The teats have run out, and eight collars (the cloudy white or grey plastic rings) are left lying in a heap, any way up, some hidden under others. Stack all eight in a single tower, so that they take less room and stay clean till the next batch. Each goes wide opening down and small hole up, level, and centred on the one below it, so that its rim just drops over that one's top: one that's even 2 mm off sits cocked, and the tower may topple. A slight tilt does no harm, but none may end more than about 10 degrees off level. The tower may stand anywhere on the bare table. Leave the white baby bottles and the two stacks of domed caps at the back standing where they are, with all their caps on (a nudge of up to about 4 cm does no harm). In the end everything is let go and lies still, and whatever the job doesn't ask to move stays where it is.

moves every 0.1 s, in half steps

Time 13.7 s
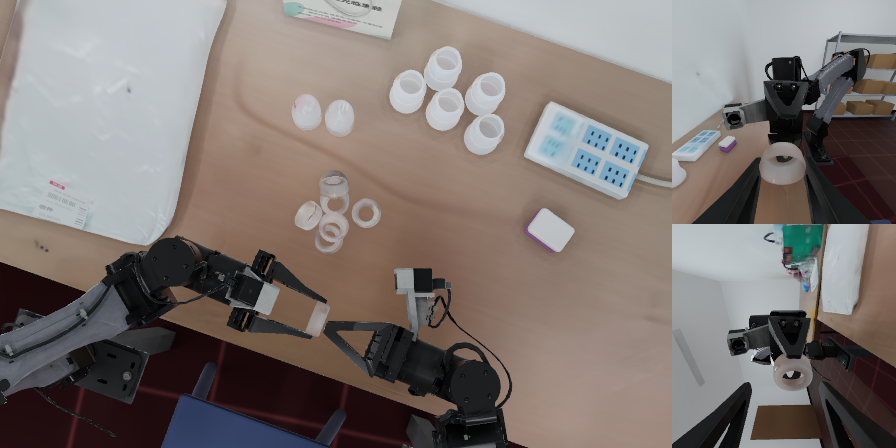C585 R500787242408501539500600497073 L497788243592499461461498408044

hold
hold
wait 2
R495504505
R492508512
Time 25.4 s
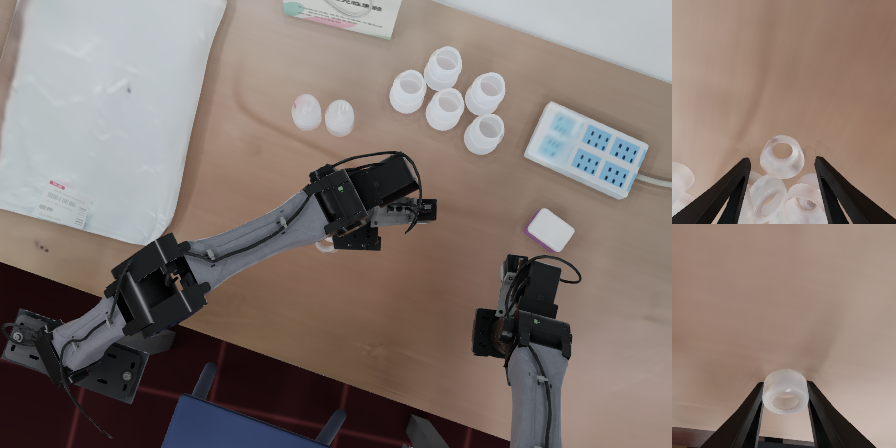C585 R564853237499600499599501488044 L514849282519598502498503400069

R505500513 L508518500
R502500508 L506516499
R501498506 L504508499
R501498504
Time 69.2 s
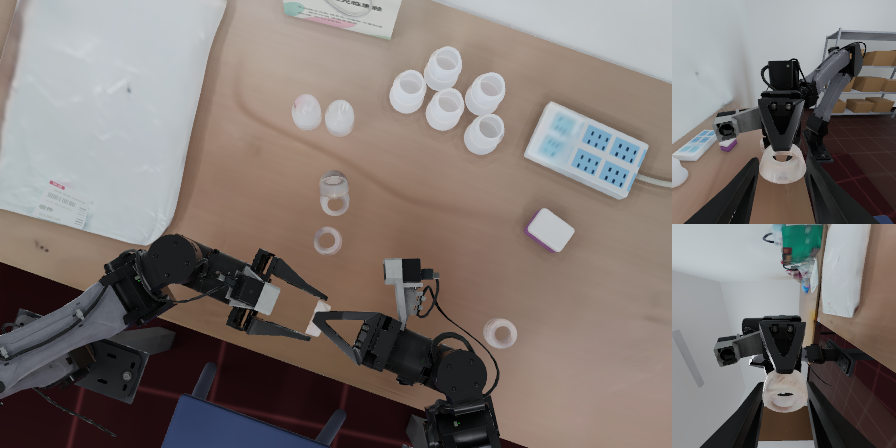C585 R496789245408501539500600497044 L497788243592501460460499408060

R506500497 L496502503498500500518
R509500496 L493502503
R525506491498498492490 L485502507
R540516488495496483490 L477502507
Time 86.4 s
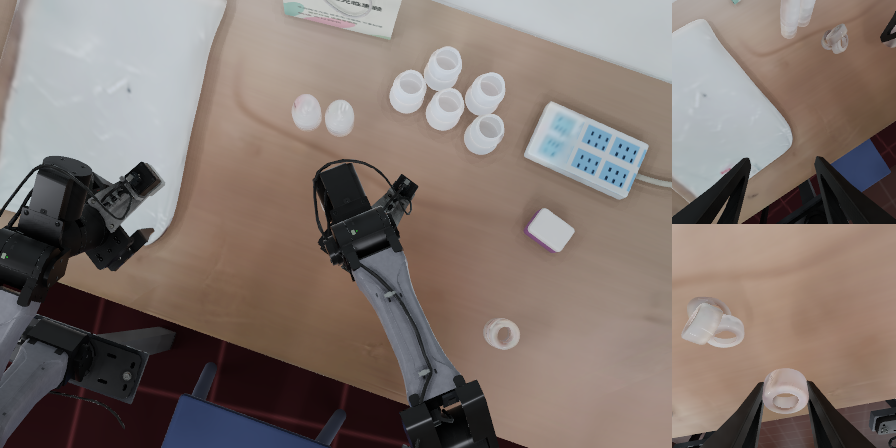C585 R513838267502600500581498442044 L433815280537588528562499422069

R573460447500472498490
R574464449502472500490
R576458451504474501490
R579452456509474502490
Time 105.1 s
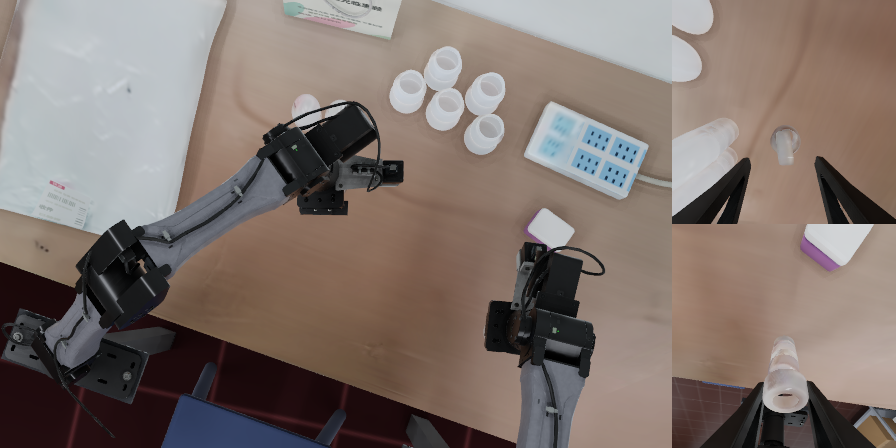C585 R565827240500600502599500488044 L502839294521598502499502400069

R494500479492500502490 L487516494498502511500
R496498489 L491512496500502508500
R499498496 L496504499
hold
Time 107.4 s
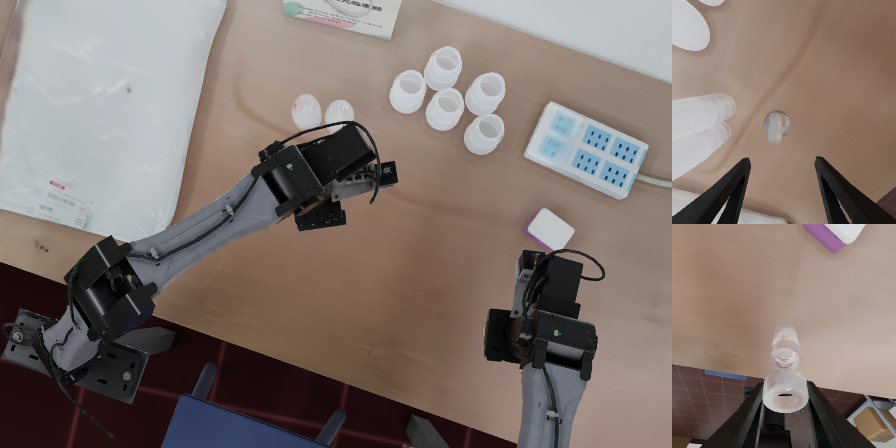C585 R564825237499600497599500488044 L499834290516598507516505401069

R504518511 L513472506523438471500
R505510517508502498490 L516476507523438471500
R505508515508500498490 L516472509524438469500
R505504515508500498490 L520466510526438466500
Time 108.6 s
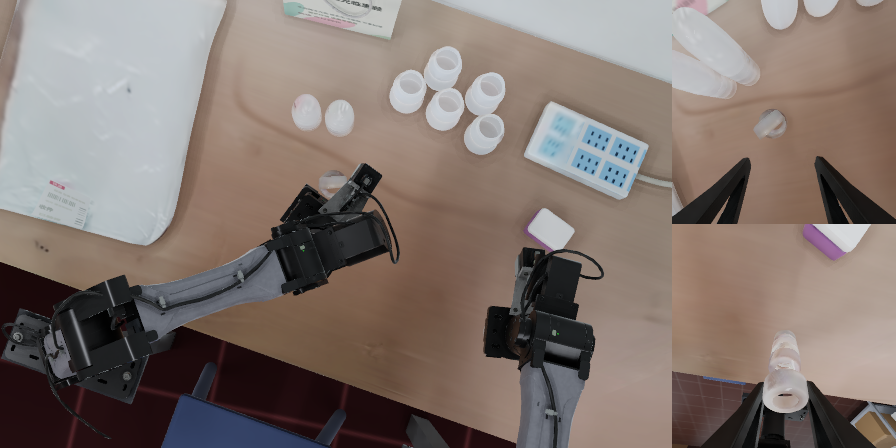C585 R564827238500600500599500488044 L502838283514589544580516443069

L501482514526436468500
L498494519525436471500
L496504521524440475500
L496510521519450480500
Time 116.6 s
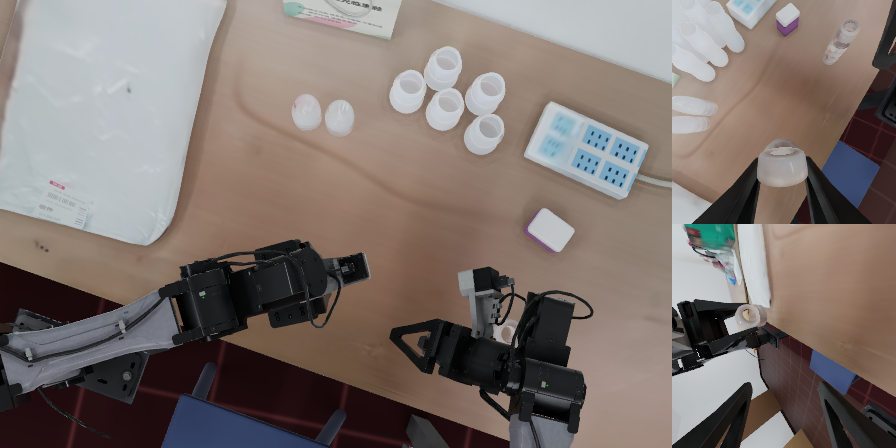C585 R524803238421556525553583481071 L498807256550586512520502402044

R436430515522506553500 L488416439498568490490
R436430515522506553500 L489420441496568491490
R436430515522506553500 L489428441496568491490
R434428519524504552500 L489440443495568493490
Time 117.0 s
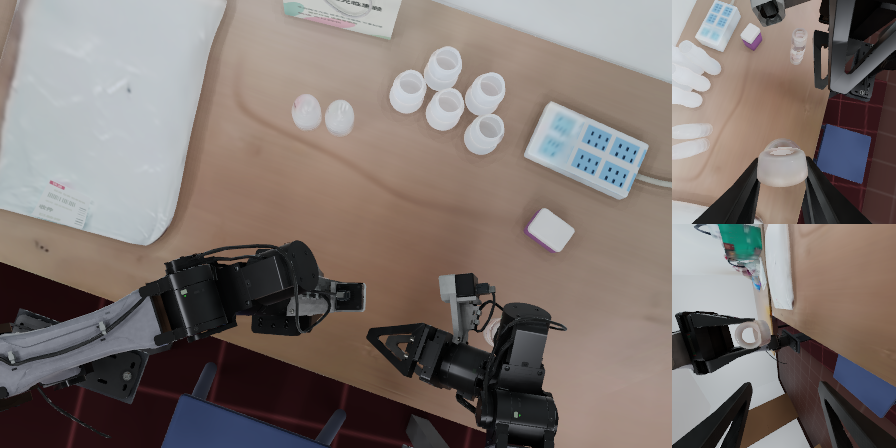C585 R515801238414539533535592482071 L497796250552585496492501400044

R437424522526502552500 L490456447493566495490
R454426523524500540500 L492470459493552497490
R459424522526500538500 L491474465495542495490
R465422517527500533500 L492474469495534493490
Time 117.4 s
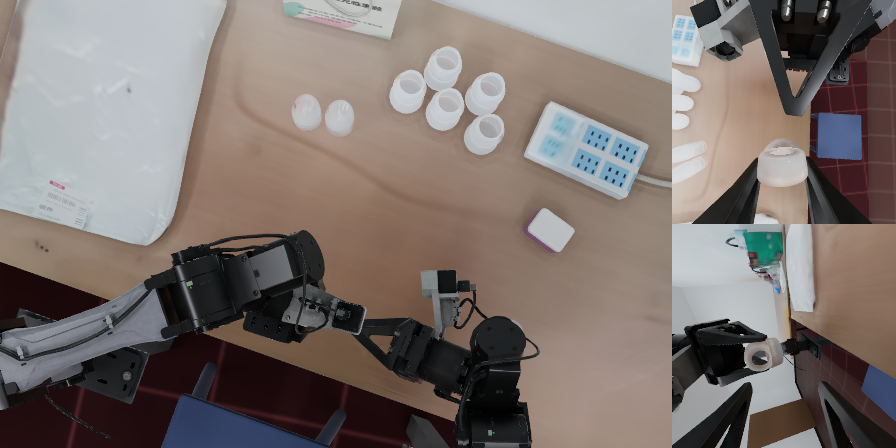C585 R508798241410522537517597483071 L496794246548586484471498404044

R463432509526498530500 L495472473494530491490
R473434507527500523500 L500472478494524491490
R480436510528502519500 L500474482496518491490
R483446509525502515500 L501476484496514491490
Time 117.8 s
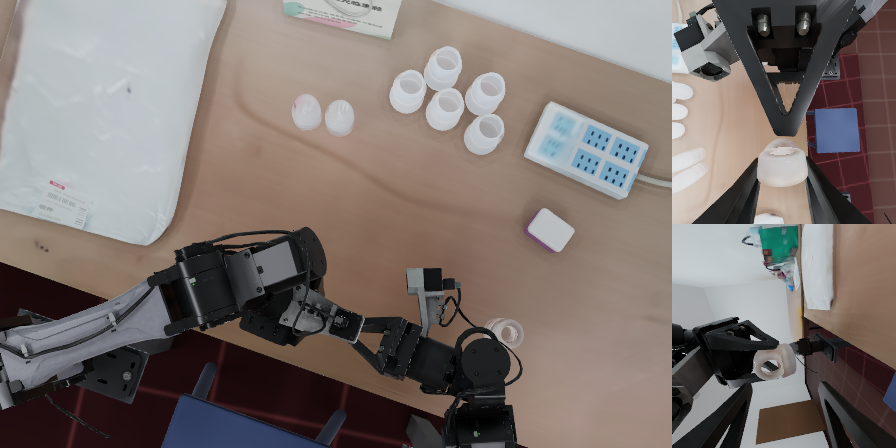C585 R503795242408511538506599486071 L495793245545587479463497407044

R481452508523502514500 L501478485496510489490
R481458508521502514500 L504476487496510489490
R485464509518502511500 L504476487496508489490
R489466508518502507500 L504478489496506489490
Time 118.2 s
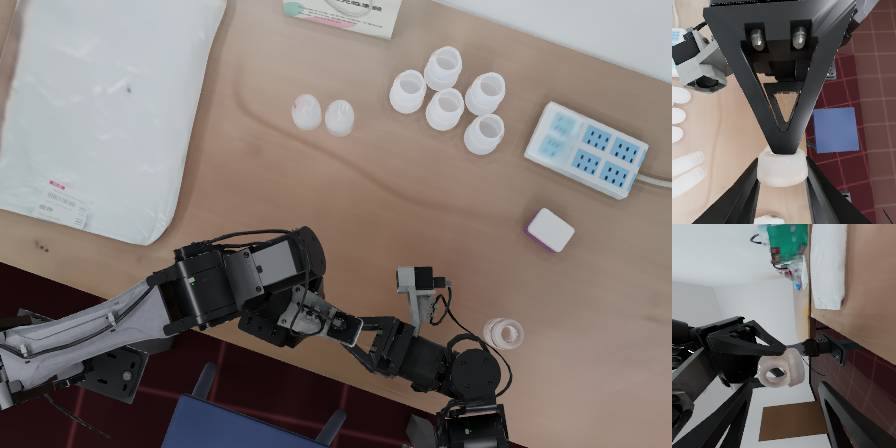C585 R501793242408506538501599488071 L495793244546586477461496408044

R495466507519502504500 L502482491498504492490
R496468503517500503500 L501486496500502492490
R498472502517500503500 L502486500501502494490
R498474500515500503500 L500488500501500494490
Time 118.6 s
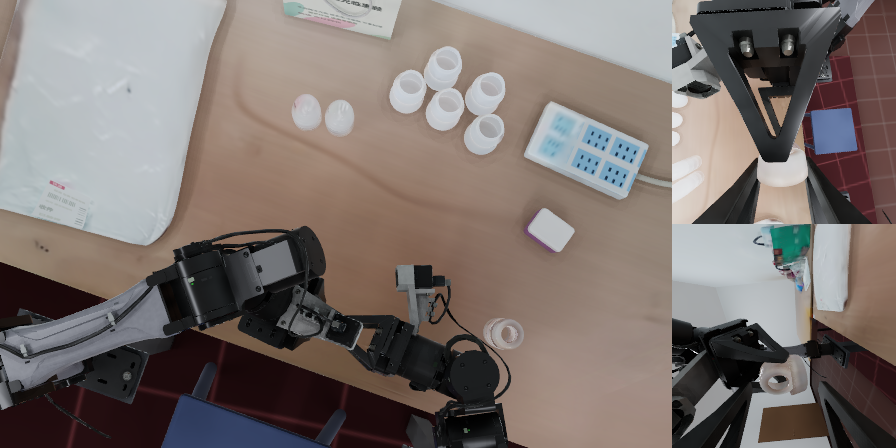C585 R500792243408504539500599490071 L496792243547585475459495409044

R498474500516500501500 L500488502
R498478500515500501500 L500490502
R498484500510500500500 L500492502
R498486500508500500500
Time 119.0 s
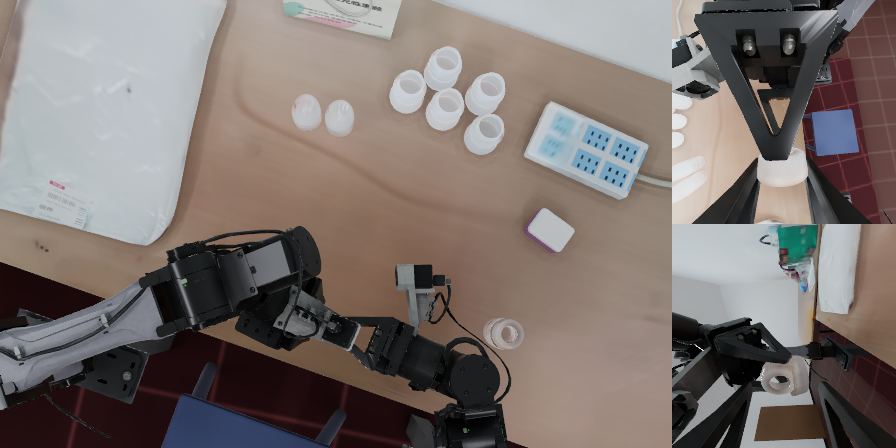C585 R500790243408502539500600494071 L495790243549584475459497409044

R500492500
R500494500
R500496500
L500504500
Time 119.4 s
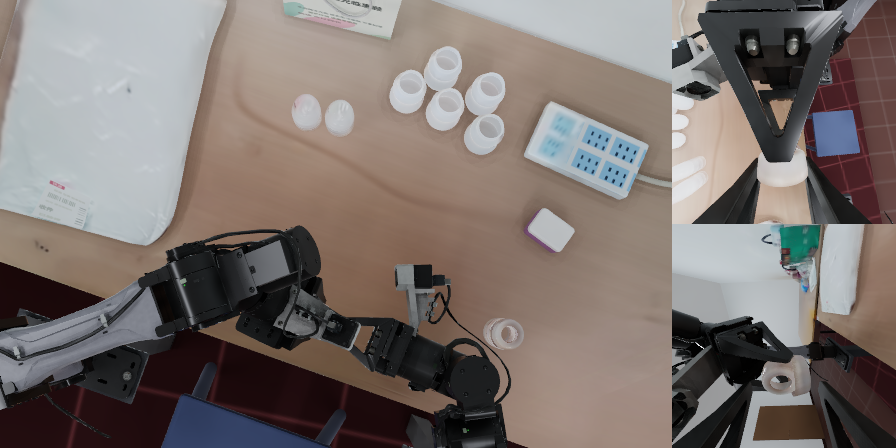C585 R500790243408501539499600496071 L496790243549584475459497409044

L500504500
L500504500
L500504500
L500504500
L500504500
R494494503 L500504500
R489492504 L500504500
R489490506 L500504500
R490490510 L500504500
R488492512
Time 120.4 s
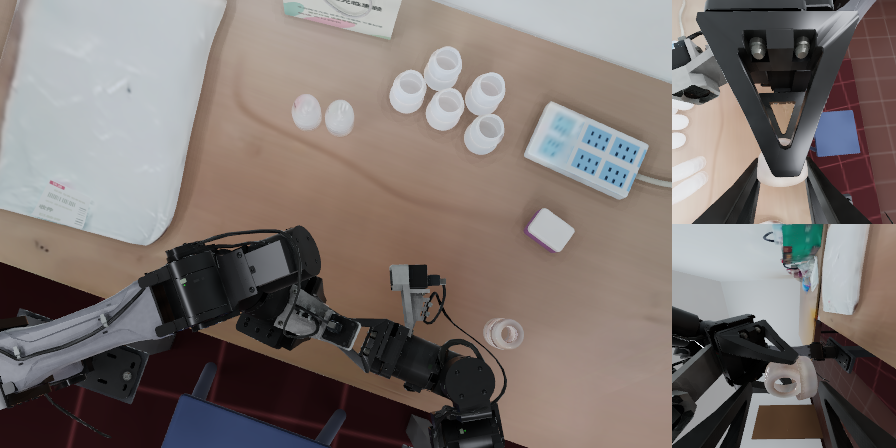C585 R498789243408501539499600497071 L496790243549583475459497409044

R488496512
R488498512
R489498514
R492498514
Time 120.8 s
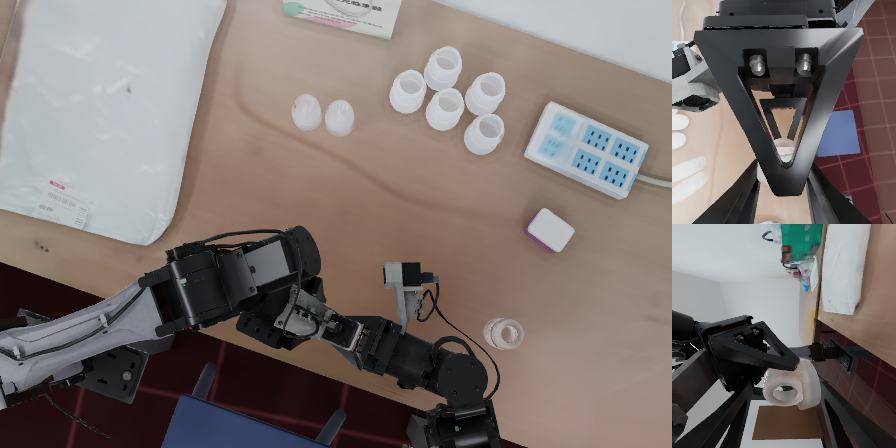C585 R496789244408501538500600496071 L496790243549583475459497409044

R496498511
R500496510
R500494508
R499494506
R499494506
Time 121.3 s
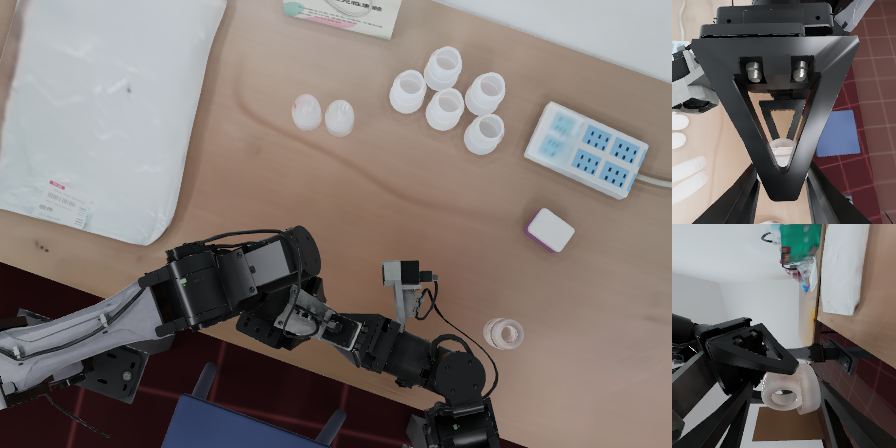C585 R496789244408502539500600496071 L496790243549583475459497409044

R499496506
R499498504
hold
hold
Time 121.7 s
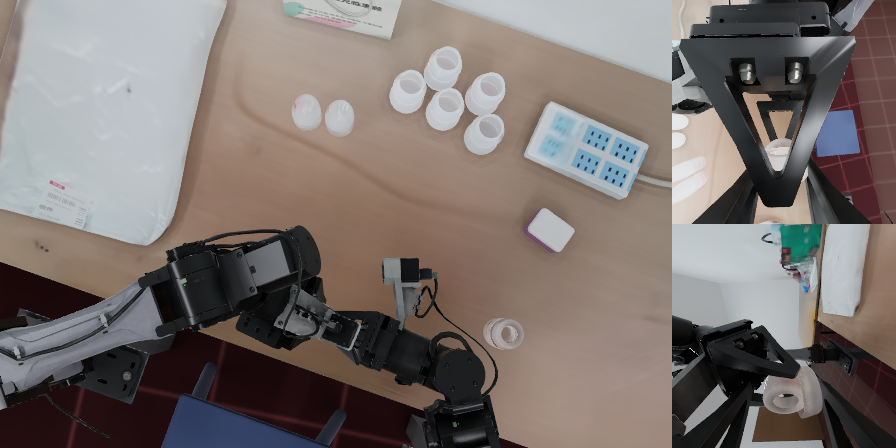C585 R496789245408501539500600496071 L496790243549584475459497409044

hold
hold
hold
hold
R500500498500500500461
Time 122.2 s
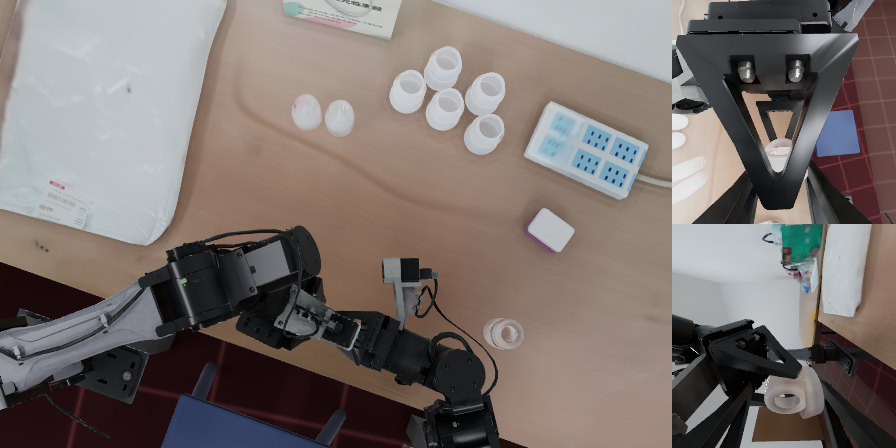C585 R496789245408502539500600495063 L496790243549583475459497409044

R500500500500500500461
R500492498504500501478 L500504500
R502490498504500501482 L500504500
R502492498504500501482 L500504500
R500492498504500501482 L500504500
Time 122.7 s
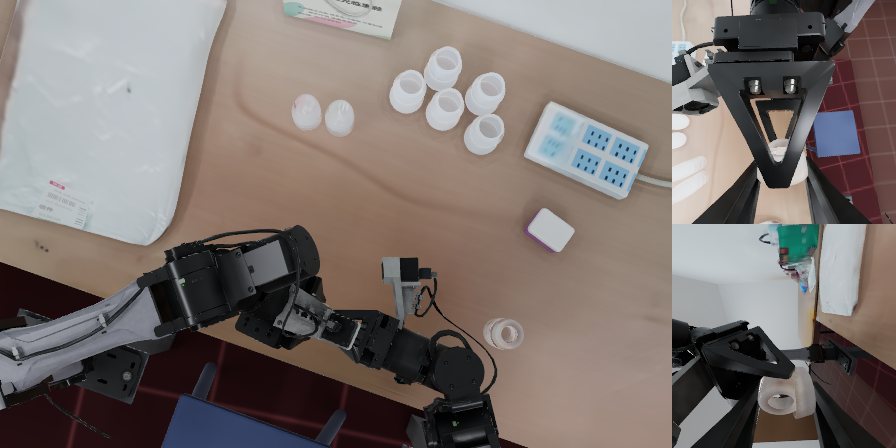C585 R496789245408503539500600494052 L496790243550583475459497409044

R502492498 L500504500500500502527
R502492498 L498504502500500502527
R505494495 L496504503500500502518
R509504494 L491502504
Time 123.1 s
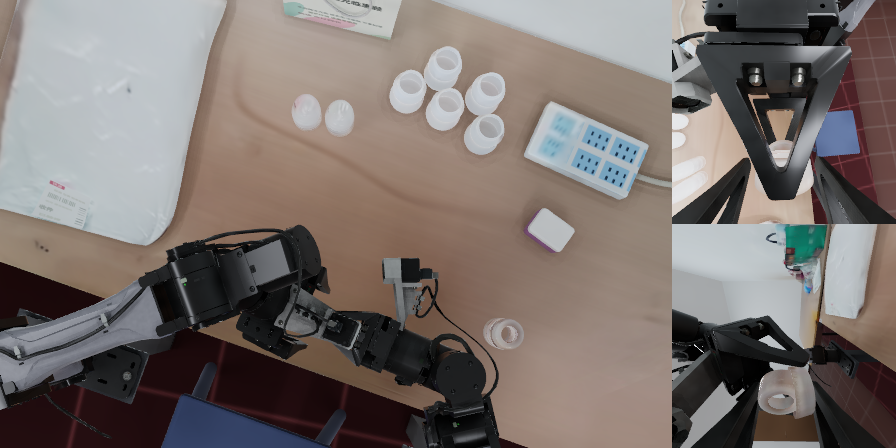C585 R496787245408500539499600499052 L496790243549584475459497409069

R525514491492498491490 L483500505
R540524488486496482490 L475498509
R558536485481494467490 L462498515502496500500
R565550477473488454490 L450494518502492500500
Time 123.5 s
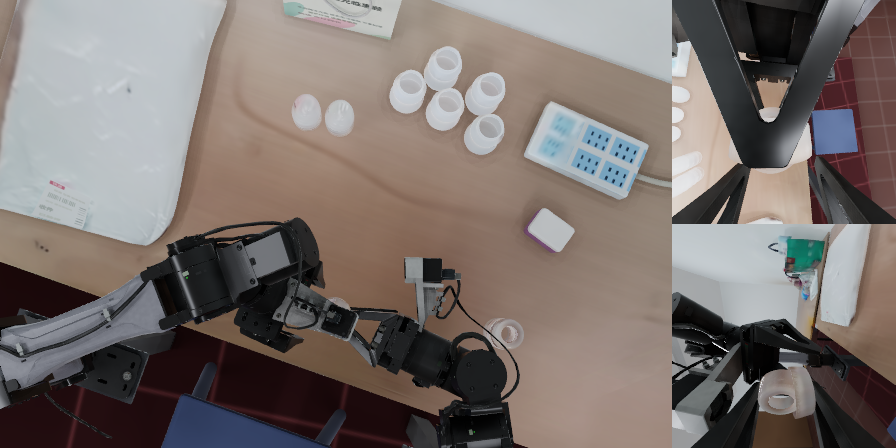C585 R503783247410505543508600504052 L493794246547585476462494408069

R565570469465484448490 L435494521504482497500
R563592459457482445490 L428486526505476495500
R571608456450482441490 L427490533507468493500
R580608448447482439490 L434492539507464493500
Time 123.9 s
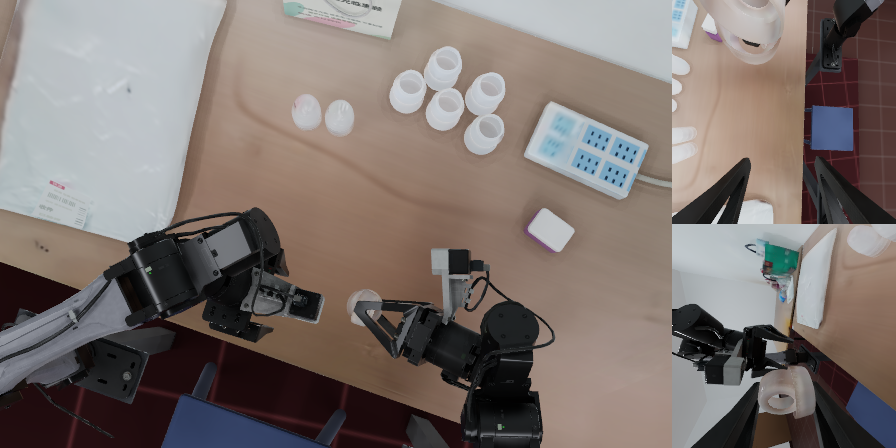C585 R511786249413525543528596502052 L484796249547586480472493404069

R589600442449482437490 L439500542507464495500
R595596435451482434490 L440504546507462495500
R596596428451482434490 L436506547509462494500
R591592421449482439490 L432508548509462494500
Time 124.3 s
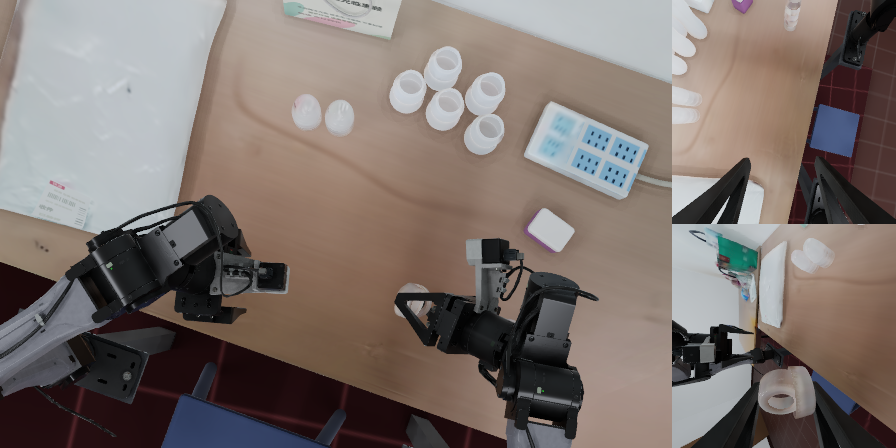C585 R528795250428558538561579493052 L471801256548587490494493400069

R580584417449482447490 L432506550509462494500
R577574424452484450490 L432508550509464494500
R550556433457488468490 L454500535509476494500
R549552436457490470490 L454502533509476496500
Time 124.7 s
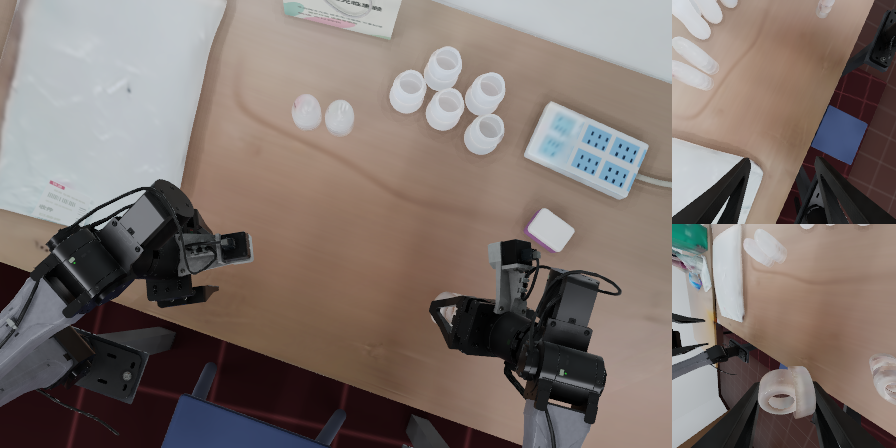C585 R540803247446579530580559490052 L461805262547588499512493401069

R555550438457492466490 L448504539511474496500
R544540443461496475490 L456500533509478496500
R548546444460496471490 L450502536509476496500
R554552441457496468490 L448504537511474496500
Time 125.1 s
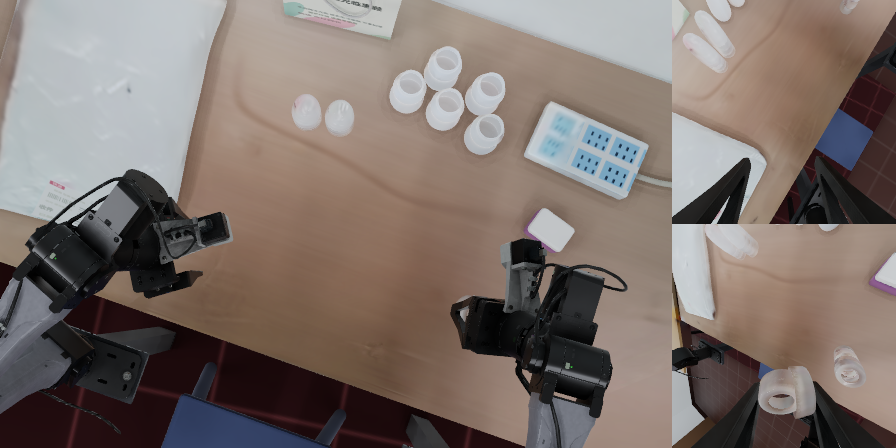C585 R548807246462589525590541489052 L453808267546589506525493404069

R562562443456496462490 L435512541510470498500
R566568442455496458490 L435510541512468500500
R546554444461498469490 L459498530512480498500
R540556443462498471490 L463500528512482500500
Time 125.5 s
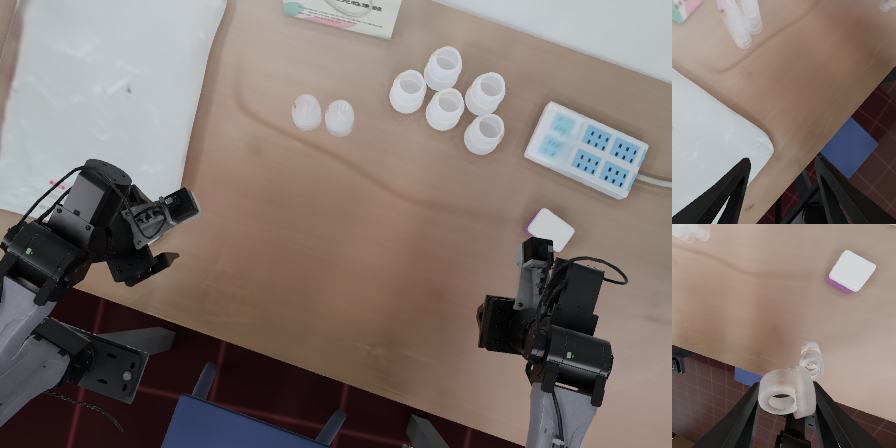C585 R558812245483597518597520487052 L444812272543589513542494409069

R534560446462498471490 L465500527512482498500
R528564446462496473490 L463500528512482500500
R520562447463498479490 L468498525512482500500
R514556448464500485490 L474494521512484500500
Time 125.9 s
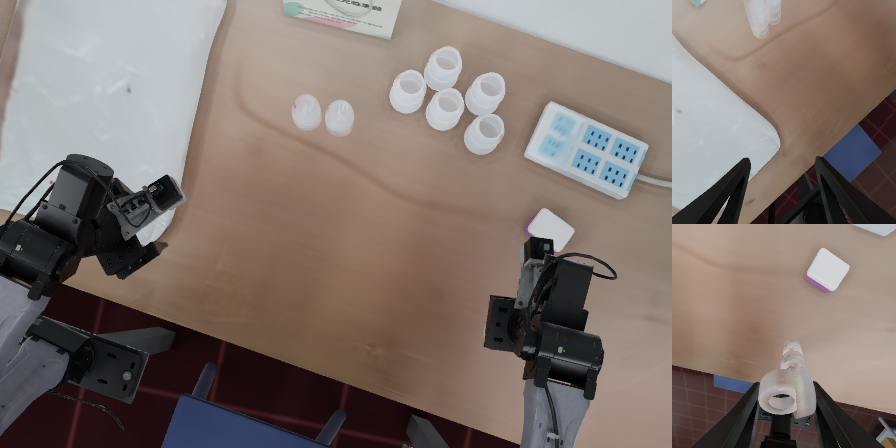C585 R562815244496599515599506487052 L439814275541590517550494413069

R510550449467500490490 L477492519512484500500
R505548450468500494490 L479492518512484500500
R502548449469500496490 L481490516512486500500
R496546450469500498490 L481492516510486500500
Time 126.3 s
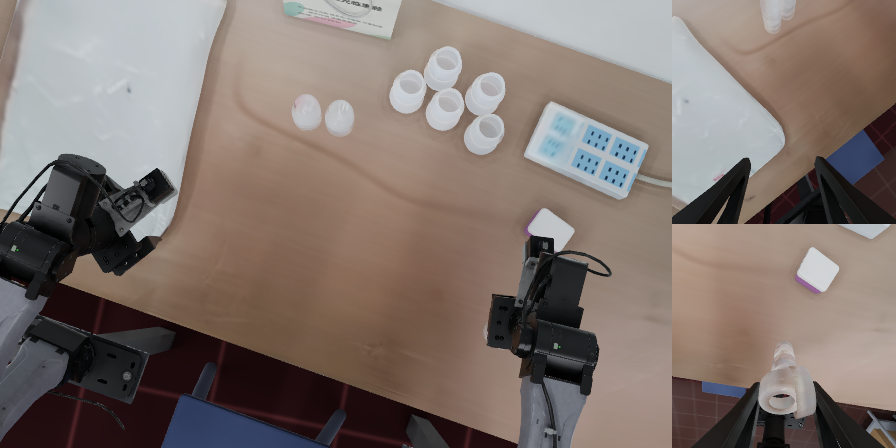C585 R565818245504599513599498488052 L436816277538590521556496417069

R494544448468502502490 L481490516510486500500
R492542449468502504490 L483490516510486498500
R492540447468502504490 L486488513510490498500
R489538445469502506490 L490486510510494498500
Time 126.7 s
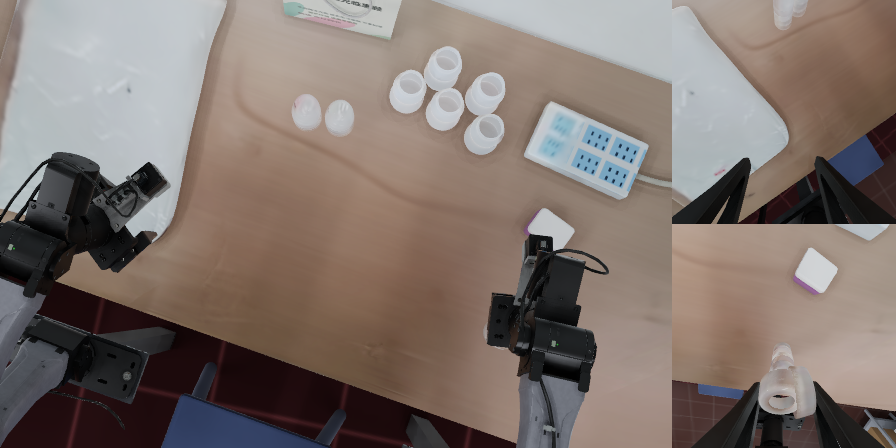C585 R565819245505599513599496488052 L434817279536590523561496421069

R489538445469502506490 L495484507512496498500
R489538445469502506490 L495484507512498498500
R490532449473502505490 L495484507512498498500
R492518459478502504490 L497484507510498500500
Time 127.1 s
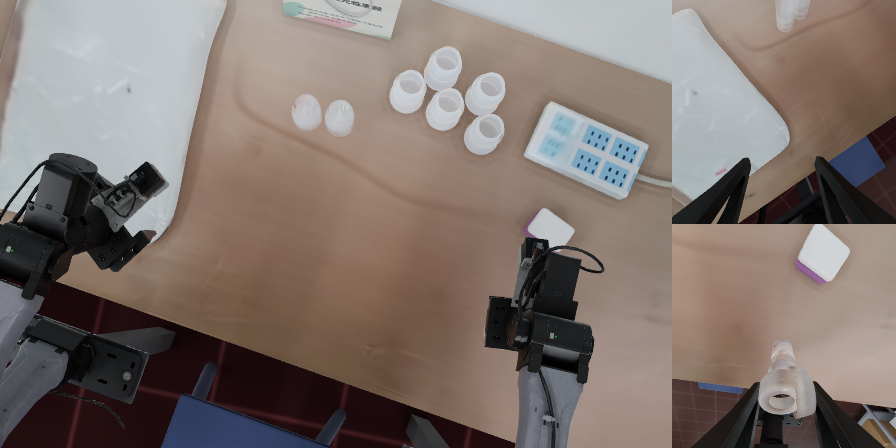C585 R565823242504600507599497488052 L434816279537590525561497421069

R493506465484502503490 L497488505508498500500
R495502473488502502490 L499492504
R496502478490502502490 L500496502
R495500487494502501490
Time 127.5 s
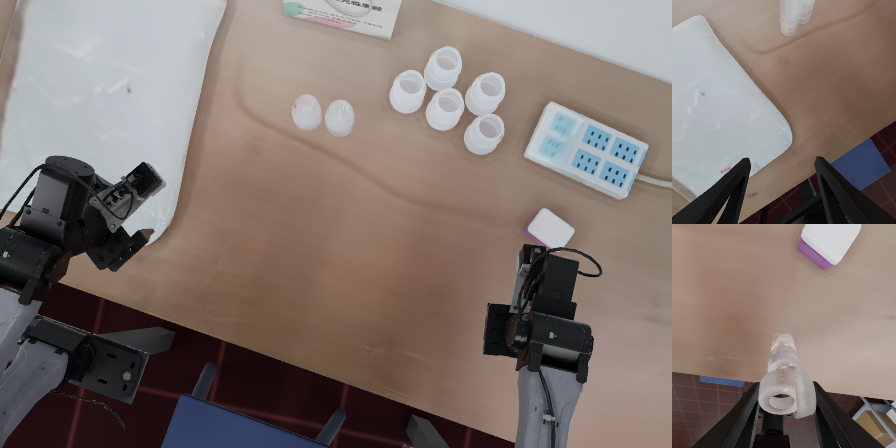C585 R564823239503600502599497488052 L433815280536589527562499422069

R498500492
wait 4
R500496502
R500492502
R500482502
